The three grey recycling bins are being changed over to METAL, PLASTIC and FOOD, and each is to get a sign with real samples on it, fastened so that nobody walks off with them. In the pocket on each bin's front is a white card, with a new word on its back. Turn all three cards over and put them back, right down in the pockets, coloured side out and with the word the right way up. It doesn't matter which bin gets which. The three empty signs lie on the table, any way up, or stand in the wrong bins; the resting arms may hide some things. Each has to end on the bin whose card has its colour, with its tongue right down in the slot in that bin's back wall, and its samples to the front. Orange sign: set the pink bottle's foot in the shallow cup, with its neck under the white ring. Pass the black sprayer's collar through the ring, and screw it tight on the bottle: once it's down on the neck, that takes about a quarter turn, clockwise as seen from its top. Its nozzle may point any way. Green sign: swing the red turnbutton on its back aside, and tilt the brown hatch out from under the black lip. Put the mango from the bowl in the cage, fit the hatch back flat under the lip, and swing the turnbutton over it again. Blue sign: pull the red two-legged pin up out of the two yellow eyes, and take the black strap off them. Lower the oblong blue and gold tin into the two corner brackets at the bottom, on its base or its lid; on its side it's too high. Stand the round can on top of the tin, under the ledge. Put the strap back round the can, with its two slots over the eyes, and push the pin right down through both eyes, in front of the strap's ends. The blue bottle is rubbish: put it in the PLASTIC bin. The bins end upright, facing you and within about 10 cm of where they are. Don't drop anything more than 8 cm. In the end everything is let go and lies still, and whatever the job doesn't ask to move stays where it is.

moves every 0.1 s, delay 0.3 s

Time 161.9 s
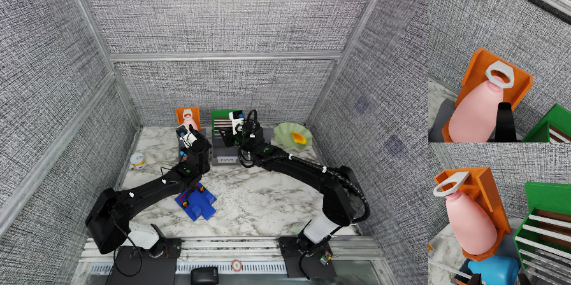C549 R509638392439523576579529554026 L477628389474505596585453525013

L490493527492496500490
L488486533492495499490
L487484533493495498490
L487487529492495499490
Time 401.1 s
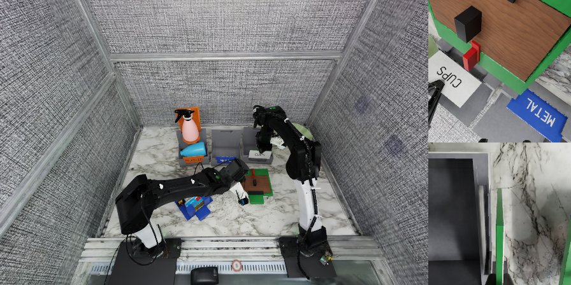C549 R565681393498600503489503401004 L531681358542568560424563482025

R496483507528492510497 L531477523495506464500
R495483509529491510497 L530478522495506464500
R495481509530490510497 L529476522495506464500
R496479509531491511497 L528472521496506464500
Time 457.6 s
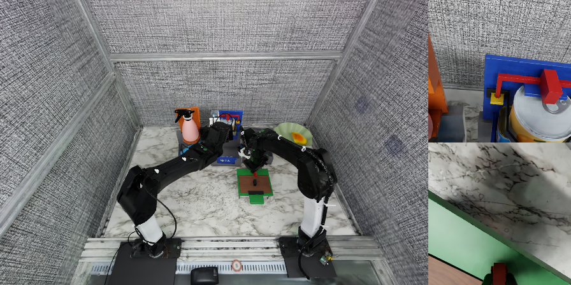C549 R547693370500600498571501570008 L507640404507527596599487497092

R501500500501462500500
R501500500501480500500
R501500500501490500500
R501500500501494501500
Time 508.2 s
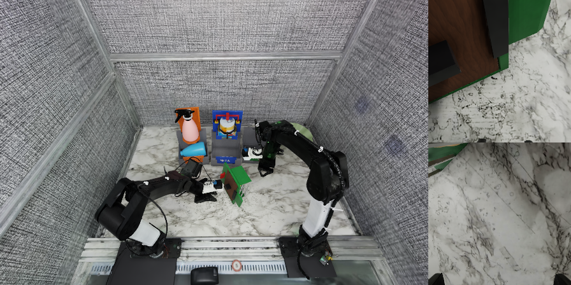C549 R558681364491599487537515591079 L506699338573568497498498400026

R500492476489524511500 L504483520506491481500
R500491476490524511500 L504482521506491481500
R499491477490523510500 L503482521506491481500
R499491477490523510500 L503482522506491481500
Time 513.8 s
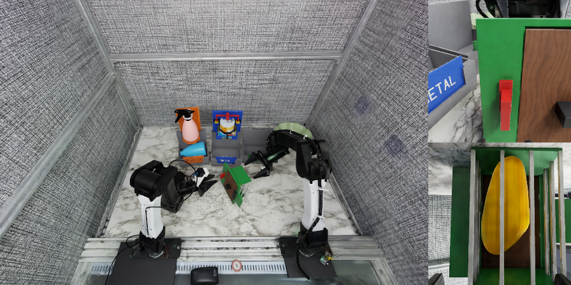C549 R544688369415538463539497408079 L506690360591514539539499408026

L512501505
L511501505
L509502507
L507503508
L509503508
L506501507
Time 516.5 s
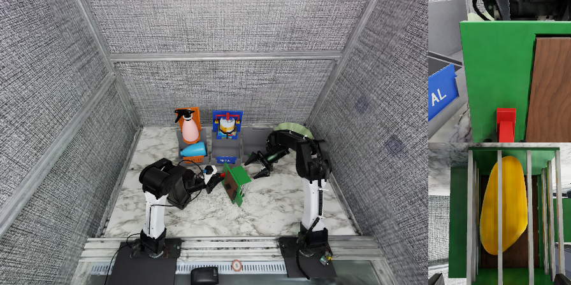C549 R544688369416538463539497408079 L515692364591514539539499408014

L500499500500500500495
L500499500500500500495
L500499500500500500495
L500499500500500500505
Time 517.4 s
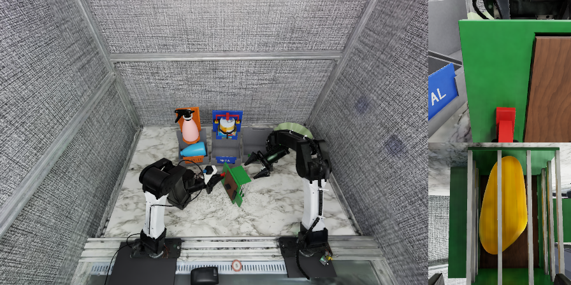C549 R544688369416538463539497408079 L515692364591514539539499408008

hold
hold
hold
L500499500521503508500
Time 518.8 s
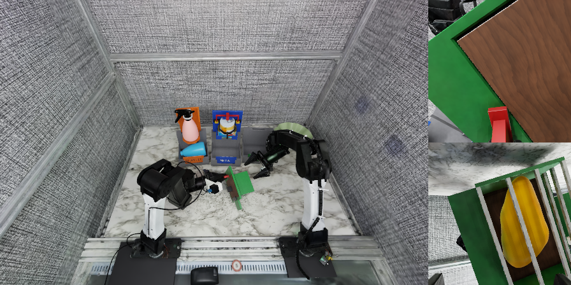C549 R544688369416538463539497408079 L519685357595503531512588453014

L487541516527490524500
L486543516516490521505
L486543516510489519500
L486543516506489517500
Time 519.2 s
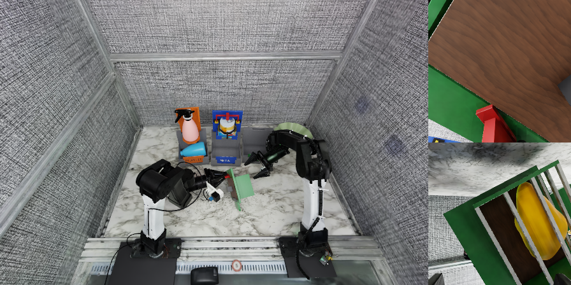C549 R544688369416538463539497408079 L519684357595501531503599486018

L486544515503489516505
L486544514501490516500
L486544514500490515500
L486543513499490515500
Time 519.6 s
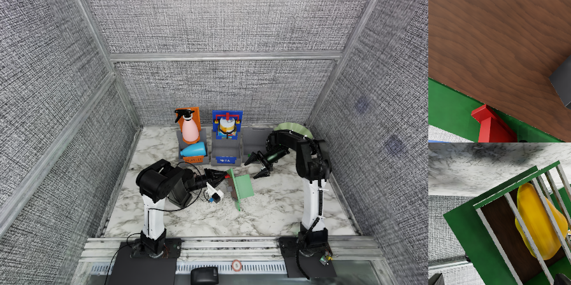C549 R544688369416538463539497408079 L519684358595501533501600493020

L486543513498490514500
L486543513498491514500
L486543513493490512500
L487543513488490510500
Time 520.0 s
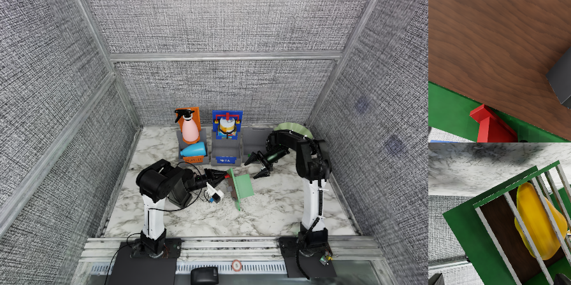C549 R544688369416538463539497408079 L519685359594501533501600495020

L487543513484490508500
L487542512480490507500
L488541509478492505500
L490539506477493504500
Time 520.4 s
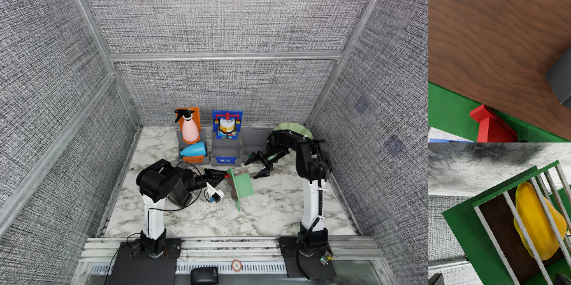C549 R544688369416538463539497408079 L519685359594502535501600492020

L492537503476495503500
L494534500476497502500
L495531498475498500500
L496530496475499499500
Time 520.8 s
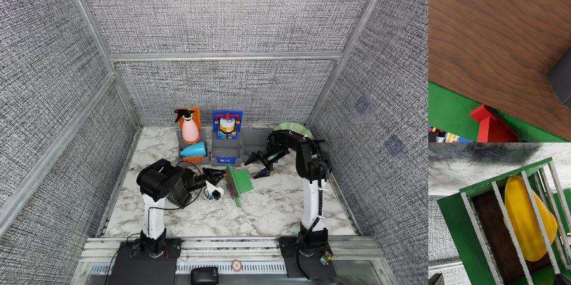C549 R544688369416538463539497408079 L517688363591506541505597476019

L497528495475500498500
L497527494476500498500
L497525494476500497505
L498523494476500497500
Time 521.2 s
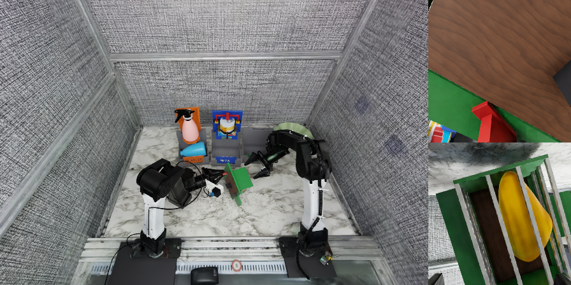C549 R544688369416538463539497408079 L516689364590508543510592463017

L498521494476500496500
L498520494477500496505
L498518494478500495500
L498517494478500495500
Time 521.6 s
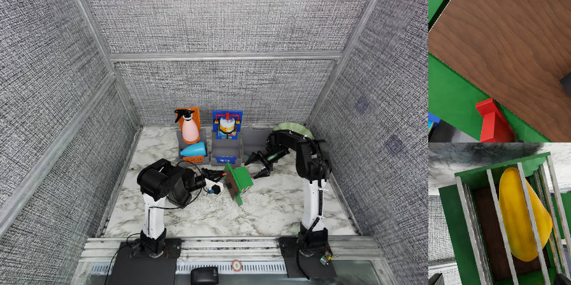C549 R544688369416538463539497408079 L516690363590511542516582446014

L498516495478500495505
L497515495479500495500
L498514495479500494500
L498513494480500494505
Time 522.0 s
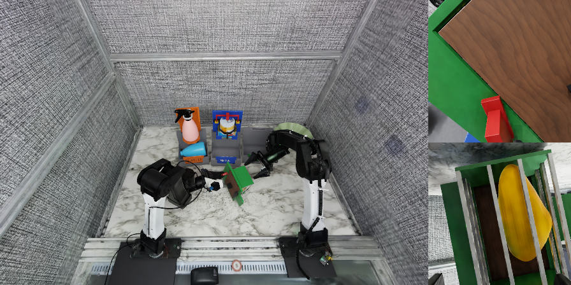C549 R544688369416538463539497408079 L516690363590512542521572434012

L498513494480500494500
L498512494480500494500
L498512495480500494505
L499512495480500494500
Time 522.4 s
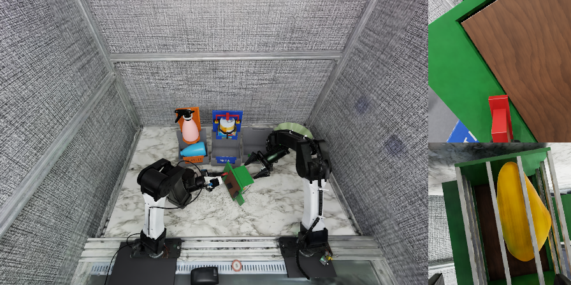C549 R544688369416538463539497408079 L516690363590512541527559424009

L499511495480500493500
L499510495481500493505
L498509496481500493500
L499507496482500493500
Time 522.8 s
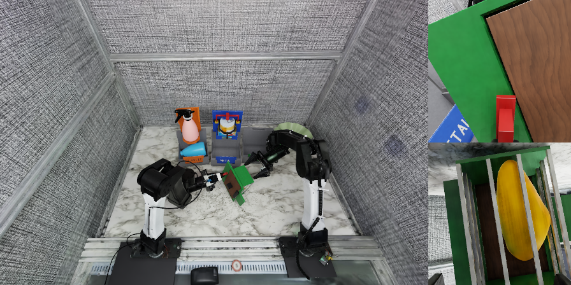C549 R544688369416538463539497408079 L516691364590513541532542415008

L499507495482500492500
L499506496482500492500
L499506496486501494500
L499505496491501496500
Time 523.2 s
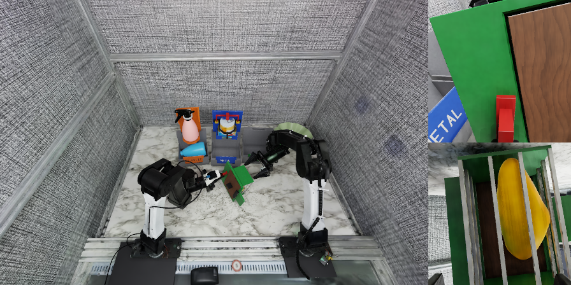C549 R544688369416538463539497408079 L516691364590514540536525410008

L499505496495502498500
L499505496497502499500
L499505496
L499505496
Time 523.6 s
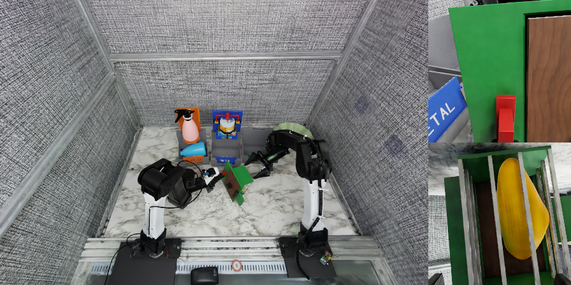C549 R544688369416538463539497408079 L516691364591514540538516409008

L499505496
L499504496
L499503496
L500502497
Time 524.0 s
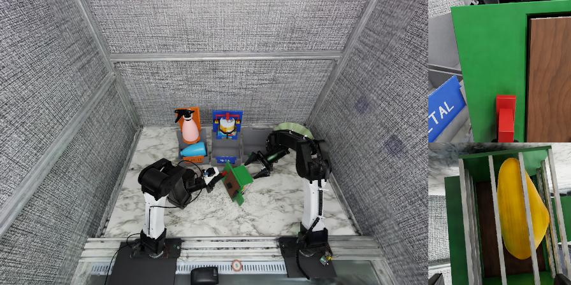C549 R544688369416538463539497408079 L516691364591514539538515408008

hold
hold
hold
hold
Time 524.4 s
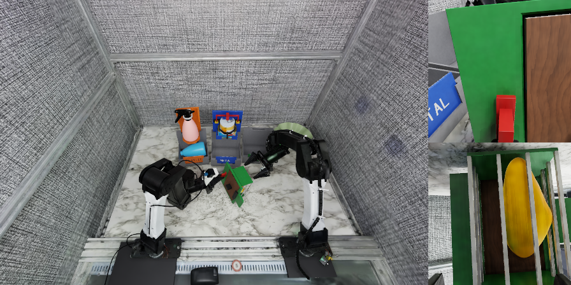C549 R544688369416538463539497408079 L516692363591514538536514408008

L500501501
L500503501
L500504501
L500505501
L500502502
hold
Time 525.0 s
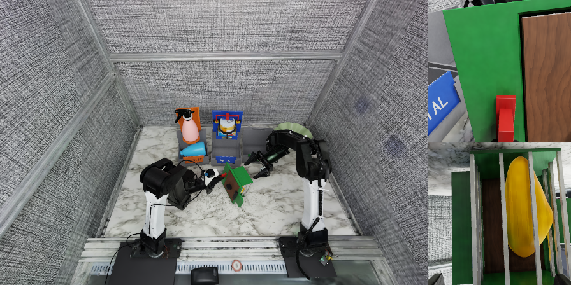C549 R544688369416538463539497408079 L516693362591514538536514408008

L500500502501499500540
L500500502500499500540
L500500502500499500534
L500500503501499500512
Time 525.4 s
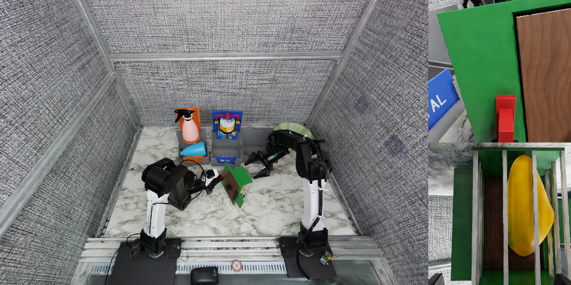C549 R544688369416538463539497408079 L516694362592514537535514408035

L500500503501499500506
L500500503
L500498503
L500498503
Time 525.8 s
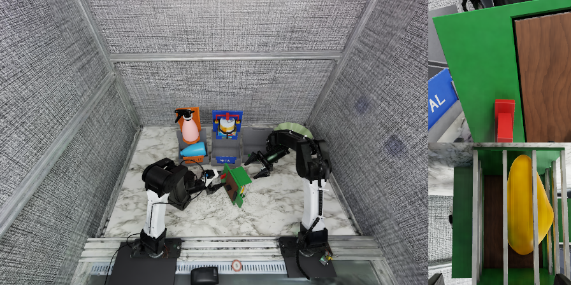C549 R544688369416538463539497408079 L516694362592514537535514407058

L500498503
L500499502
hold
hold
hold
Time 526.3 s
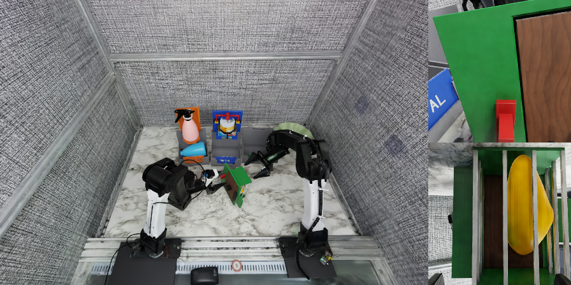C549 R544688369416538463539497408079 L516694363592514538536514408058

hold
hold
L501499499
L501498499
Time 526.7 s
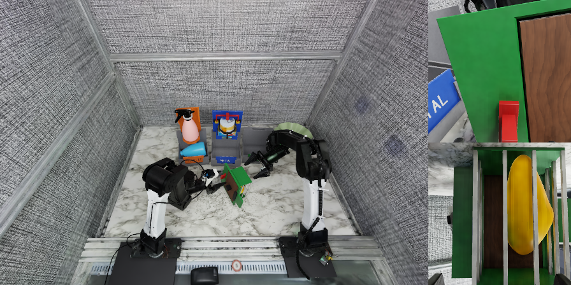C549 R544688369416538463539497408079 L516694363591514538537514408058

L502497498
L502496498
L503496499
L504496499
L505496499
L506496499
L505497500
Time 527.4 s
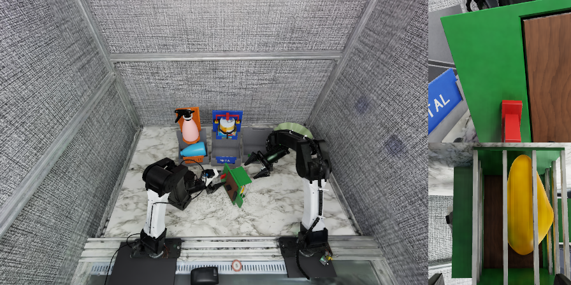C549 R544688369416538463539497408079 L516694363591514539537514408058

L505497500
L504498499
L504499498
L503499498
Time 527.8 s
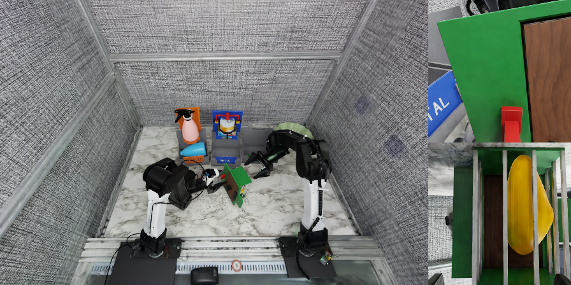C549 R544688369416538463539497408079 L517693364591513539537515408058

L503499498
L503499498
L503499498
L503499498
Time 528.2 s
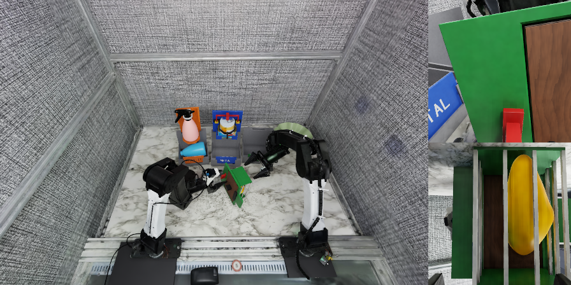C549 R544688369416538463539497408079 L517693364591513539537515408058

L502498498
L501497499
L500496500
L500496500
L500497500
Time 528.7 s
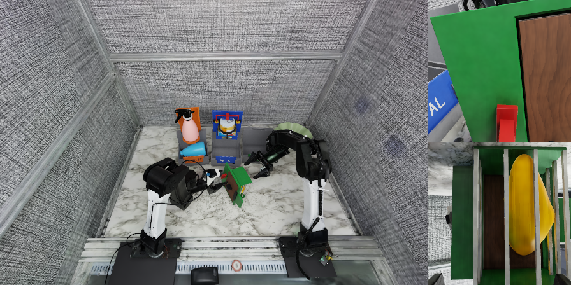C549 R544688369416538463539497408079 L517694363591515538537514408058

hold
hold
hold
L498499499499500500500
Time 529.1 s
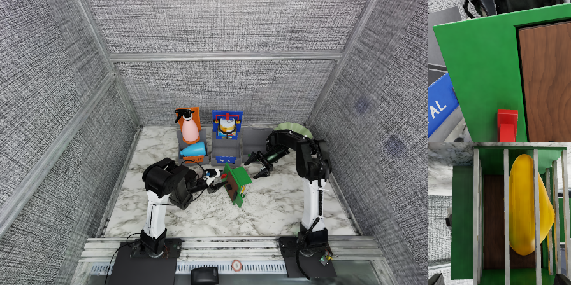C549 R544688369416538463539497408079 L518693363591514538537515408058

L497498499498501500500
L496498497
L495499496497502499500
L496502495496502500495
L496504495496502500495
L496504496497501500490
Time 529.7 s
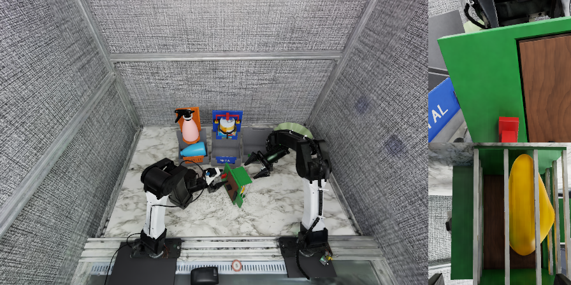C549 R544688369416538463539497408079 L518691363592513538536515408058

L496504497497501500490
L496504498497501500490
L496504498497501500490
L496504498498500500490
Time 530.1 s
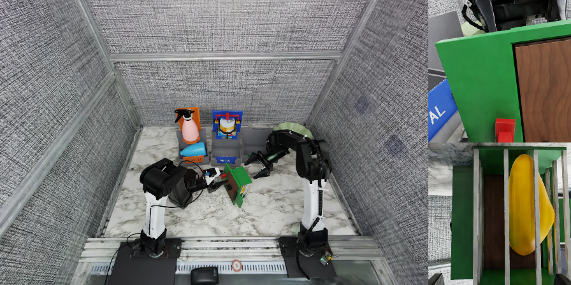C549 R544688369416538463539497408079 L518691363592513537535514407044

L498503498498500500490
L499502499499500500490
L500500500500500500490
L500500500500500500490
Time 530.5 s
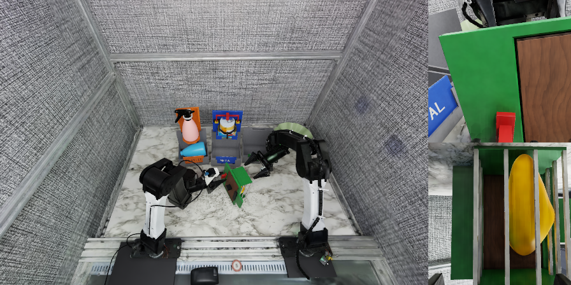C549 R544688369416538463539497408079 L517692362592514536535512407029

L500500501500500500492
hold
hold
hold
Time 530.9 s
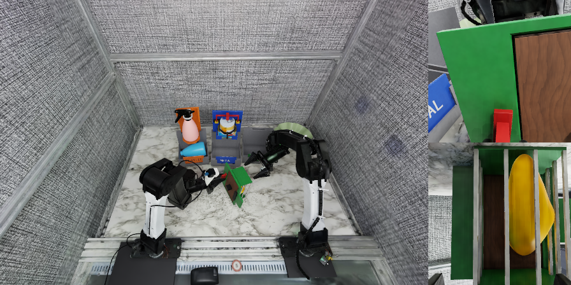C549 R544688369416538463539497408079 L517692362592514536535512407016

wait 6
L500500500500500500495
L500500500500500500495
L500500500500500500495
L500500500500500500495
L501500500500500500495
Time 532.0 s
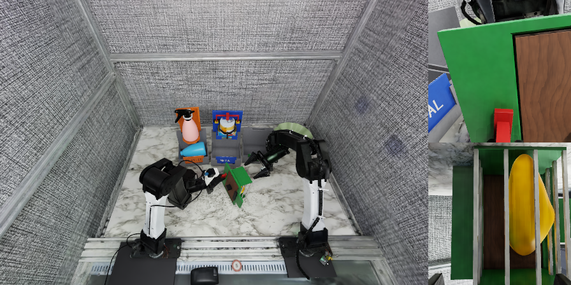C549 R544688369416538463539497408079 L516692362592514536535512407010

L501500499500500500495
L501500499500500500495
L501501499500500500495
L501501500500500500508
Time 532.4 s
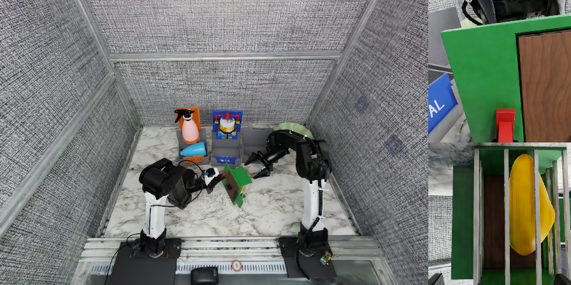C549 R544688369416538463539497408079 L516692362592514536535512407008

L500500500
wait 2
L500500500504500502500
L500500500508501503500
L500500501511501505500
L500500501513501506500
L500500500514501506500
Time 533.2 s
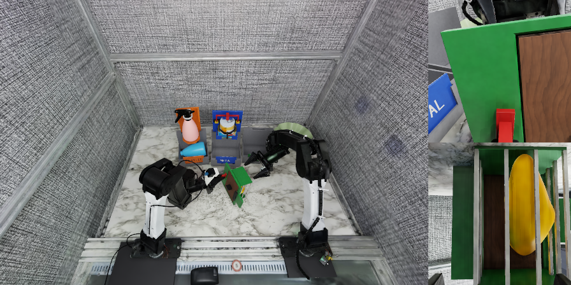C549 R544688369416538463539497408079 L516692362592514536535514407008

L499500501515501506500
L500500501515501507500
L500500501516501507500
L500500501516501507500
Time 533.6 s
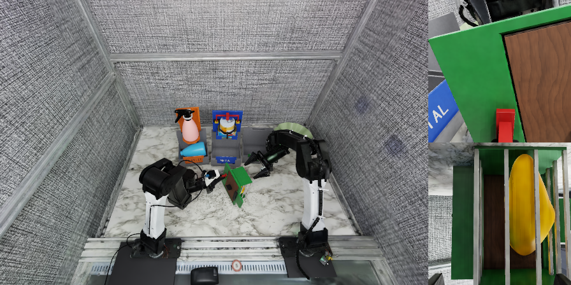C549 R544688369416538463539497408079 L516692362592514537532526409008

L499500501515501507500
L499500501515501507500
L500500501515501507500
L500501501515501507500
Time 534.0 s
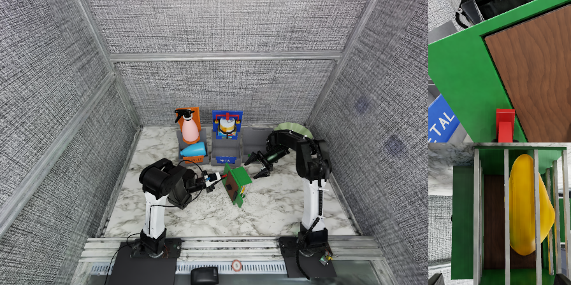C549 R544688369416538463539497408079 L517693362592514537529540413008

L500500501515501507500
L500500501521502509500
L500500501527503512500
L500500501533503514500
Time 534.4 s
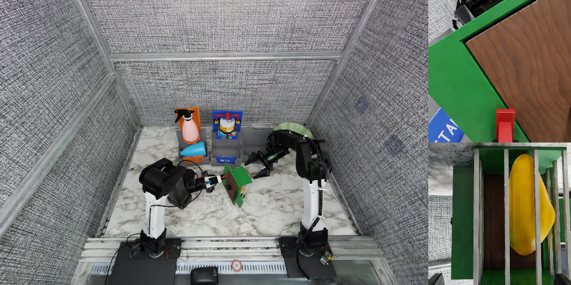C549 R544688369416538463539497408079 L517693361592514537525552418008

L499501501535503515500
L500500501536504515500
L500500501537504515500
L499500501537504516500
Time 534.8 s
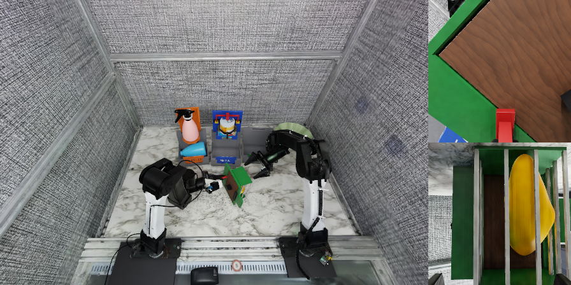C549 R544688369416538463539497408079 L517694361591515538514575436008

L500500501538504516500
L500500501538504516500
L500501500537504516500
L500500501527502511500
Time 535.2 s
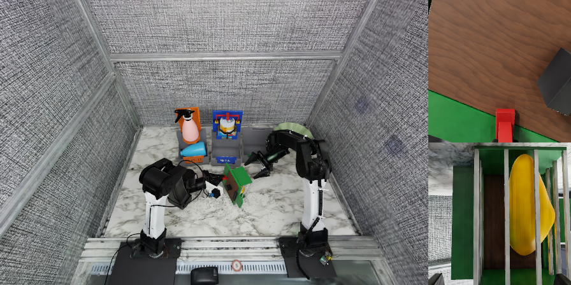C549 R544688369416538463539497408079 L516695361591514539500594465008

L499500501517501507500
L499500501510500504500
L499500501506500503500
L499500501504499502500
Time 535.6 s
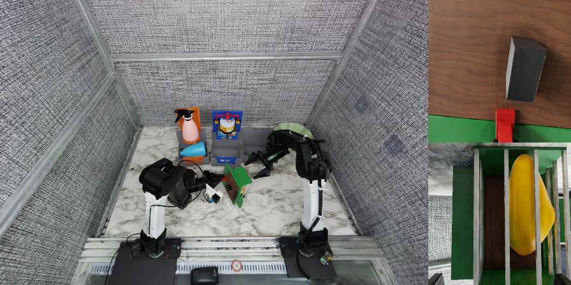C549 R544688369416538463539497408079 L516696362591514539490599488008

L499500501
L500501500
L500500500
hold
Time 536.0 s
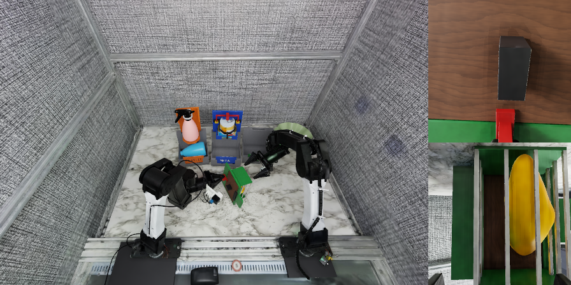C549 R544688369416538463539497408079 L516696362591514539488599492008

L500500500500500500521
L500500500500500500521
L500500499499500500512
hold
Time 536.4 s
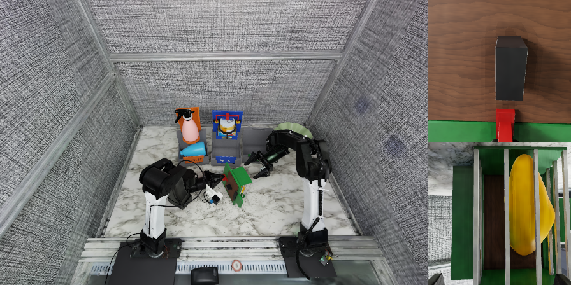C549 R544688369416538463539497408079 L516696362590514540488599493022

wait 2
R499502497500501501500 L493500495
R497503494 L485499492
R496505491500502501500 L478494490
R495502491501503501500 L476488491
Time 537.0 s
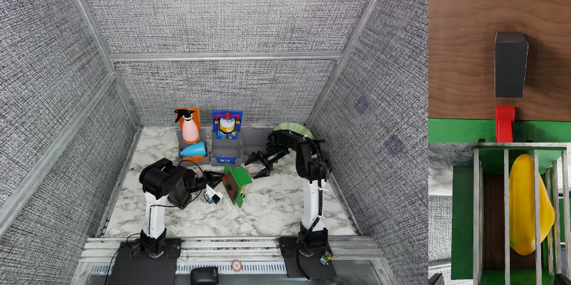C549 R544688369416538463539497408079 L516697362590515540487599493028

R491498494503503502500 L477483491502502499500
R488494497504502502500 L481485490502503499500
R487493499504502502500 L485489490
R487495498503502502500 L491496492
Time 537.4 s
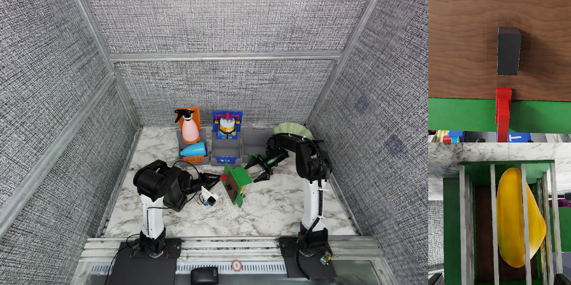C549 R544692365416538462538494408079 L508693359590514542488599492028

R487495497502502502500 L495501494498502501500
R487495498502502503500 L498503496
R490493500503502503500 L498503498
R491493500503502503500 L498502498
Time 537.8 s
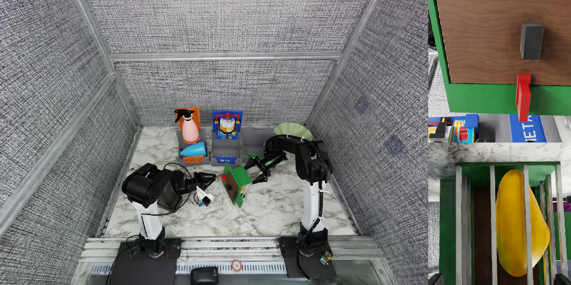C549 R541693364416539463538494408079 L505691358590513541489599494028

R491492499503502503500 L498501499
R489492498502502502500 L498500499
R489492498502501502500
R492491499502502503500
